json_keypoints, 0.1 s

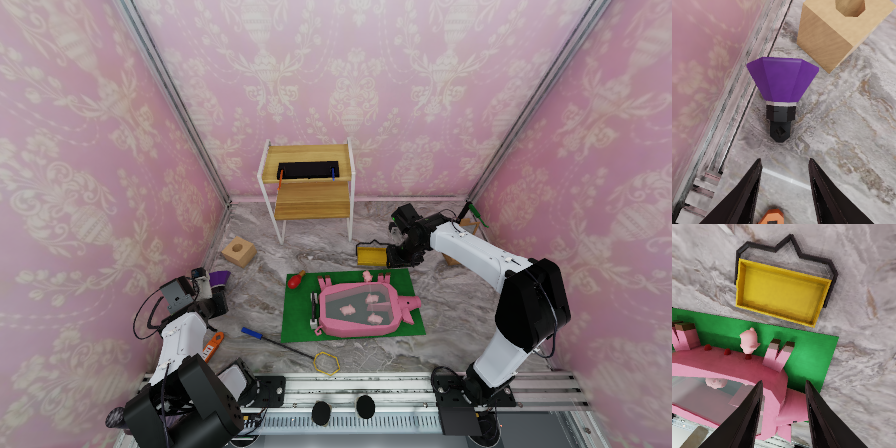R 337 -132 114, 13 17 -98, 19 -97 -14, 45. L 226 449 67, 52 18 -83, 33 -94 0, 49. Camera -51 64 797, 63 0 -77, 0 -100 0
{"right": {"points": [321.5, -152.4, 231.5, 330.4, -100.5, 118.8, 342.9, -164.1, 109.5]}, "left": {"points": [163.6, 426.9, 167.1, 237.5, 416.4, 67.0, 214.4, 481.5, 66.9]}}

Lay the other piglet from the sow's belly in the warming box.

{"right": {"points": [321.4, -116.2, 217.0, 325.3, -74.8, 99.6, 336.7, -140.0, 95.7]}, "left": {"points": [163.4, 426.8, 167.0, 237.5, 416.1, 67.0, 214.4, 481.6, 67.0]}}
